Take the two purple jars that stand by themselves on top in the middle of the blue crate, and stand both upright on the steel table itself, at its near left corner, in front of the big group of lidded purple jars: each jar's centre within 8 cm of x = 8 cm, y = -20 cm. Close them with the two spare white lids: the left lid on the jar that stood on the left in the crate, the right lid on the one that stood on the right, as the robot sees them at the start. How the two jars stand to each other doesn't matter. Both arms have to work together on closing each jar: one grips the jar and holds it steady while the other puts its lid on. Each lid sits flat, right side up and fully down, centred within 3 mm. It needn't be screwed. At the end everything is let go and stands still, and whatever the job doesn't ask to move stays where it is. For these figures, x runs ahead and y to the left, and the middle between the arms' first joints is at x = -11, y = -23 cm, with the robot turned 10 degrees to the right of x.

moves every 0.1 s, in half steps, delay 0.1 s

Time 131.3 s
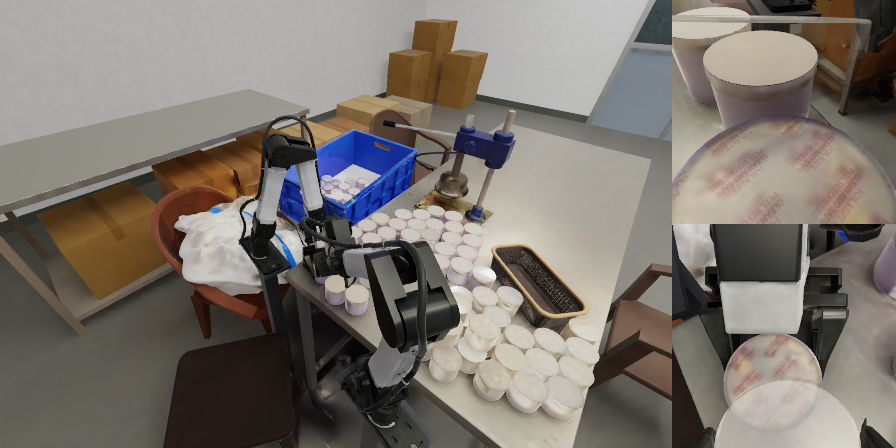C538 R492656406475566571595500533066 L492684410523528407403500476063

L496500499
L496500499
L496500499
L496500499
L496500499
hold
R498510507
R496518515500502497500
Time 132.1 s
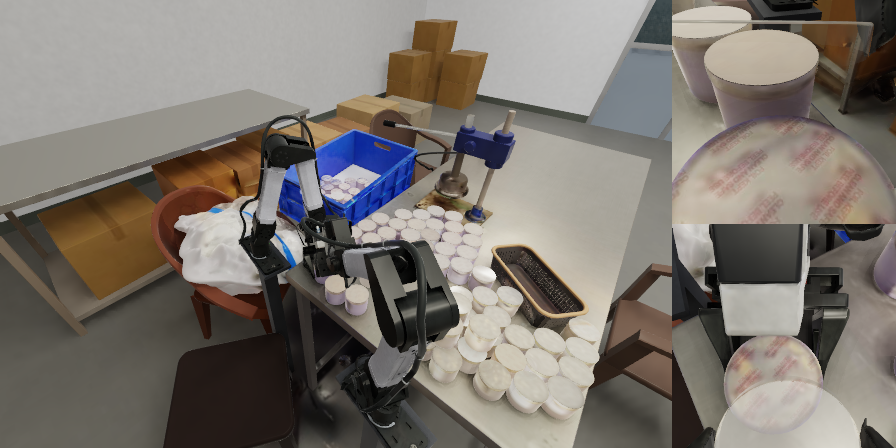C538 R492656407476566571595500533066 L493684410523529407403500476063

R491524517
R488518520
R486510520
R487508521
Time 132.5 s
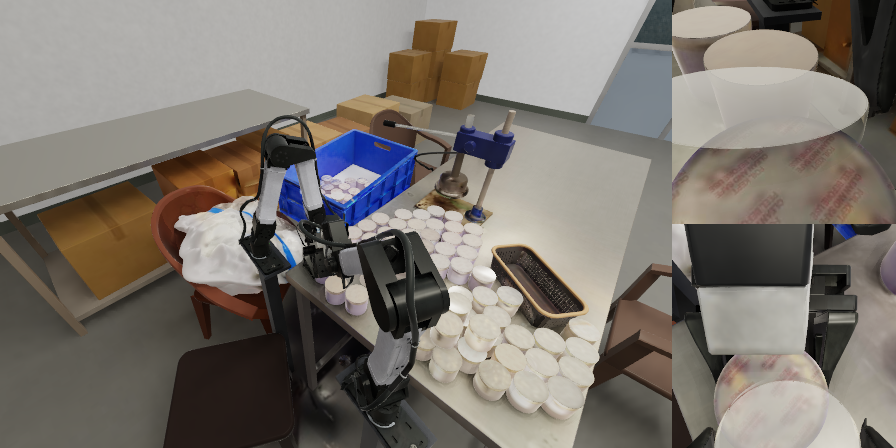C538 R491660410477566571595499532066 L492684410523529407403500476063

R487512515
R487514515
R488514514
R488514514
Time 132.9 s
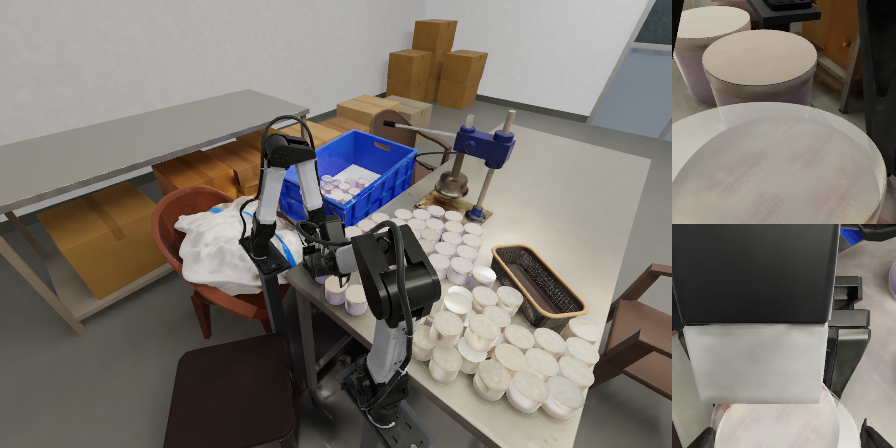C538 R489663413477566571595499532066 L492684410523529407403501476063

R493518510
R497524506
R497526506
R499530504499502499500
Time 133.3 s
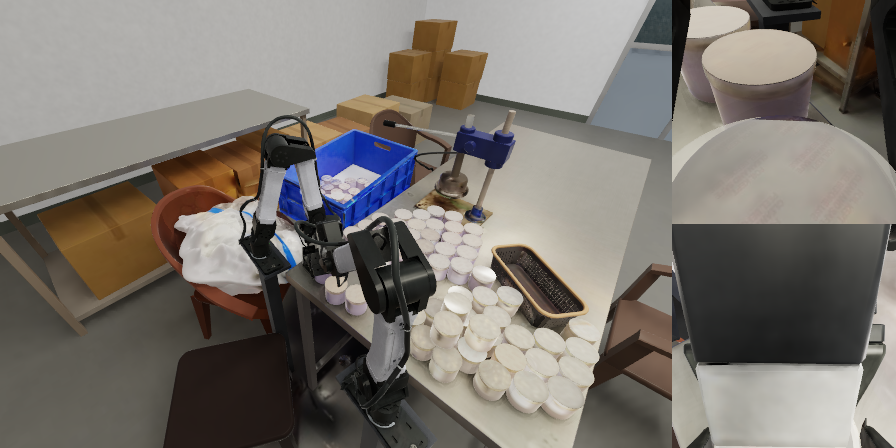C538 R487664414476565572595499532066 L492684410523529407403501476063

R501528501
R501530499
R503534497
R501534496
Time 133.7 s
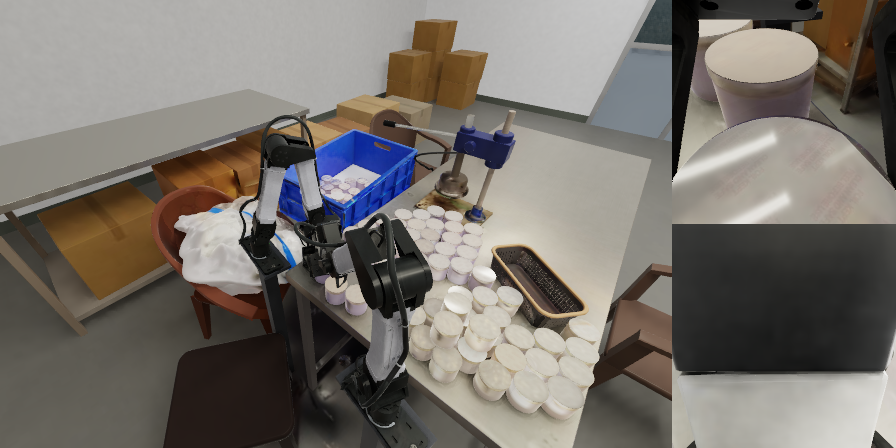C538 R487665415476564573595500532066 L492684410524529407403501475063

R503532494
R503530492496498496500
R503530492494498497500
R503530492494498497500
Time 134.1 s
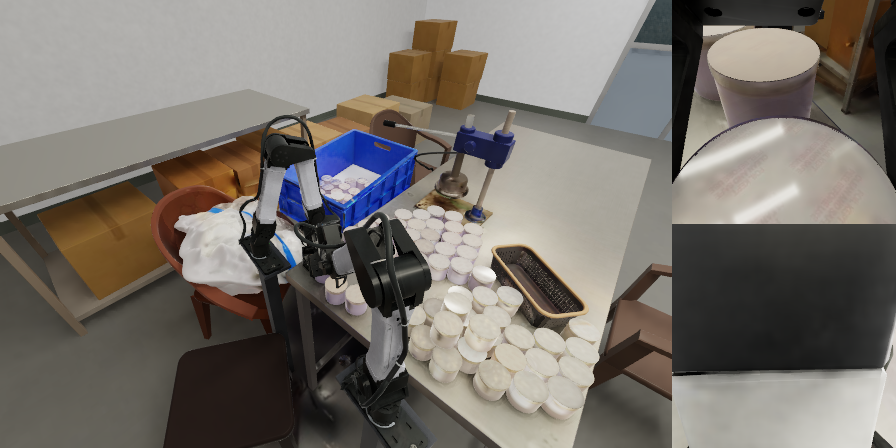C538 R487665416476564573595500531066 L492684410525529407403501475063

R503530492494498497500
R503530492494498497500
R502530490494498497500
R502530490494498497500
R501512496499500499514 L499500499500502500515
R500492500503500500512 L499500501500500500515
R501492496501500499506 L501502501500500500509
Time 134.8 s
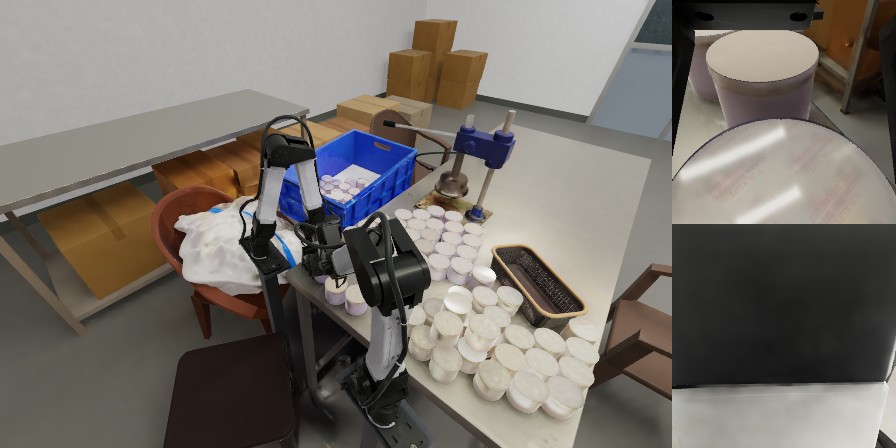C538 R487666416476563574595500531074 L492684410524529407403500475073

R501490496 L501502501
R500472497506500500500 L497500511503496500500
R499454499511500503500 L495498524504492501500
R504428499514500506500 L494496540508486500500
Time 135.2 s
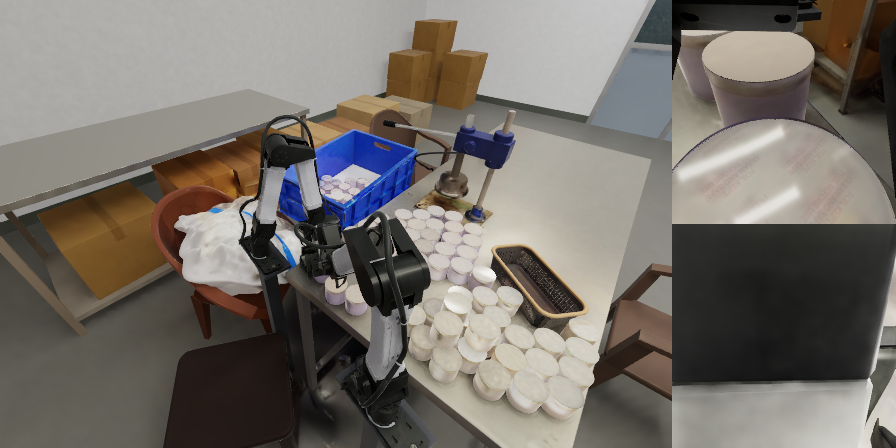C538 R487665416477563574595499530078 L491684411524529407403498474077

R510410499514500506500 L495494552513482496500
R534424492499506501500 L495484555521482496500
R555438491483510497500 L492476552527484499500
R574450490473514495500 L492460544534488503500
